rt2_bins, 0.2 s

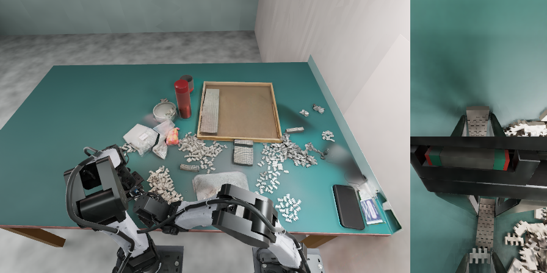R 185 279 25, 45 60 -66, 80 -60 1, 19. L 229 323 14, -11 -15 -98, 75 -66 2, 20. Camera -96 21 809, 62 4 -78, 2 -100 -3

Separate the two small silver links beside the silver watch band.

0 128 128 128 128 128 128 214 128 128 128 128 128 128 211
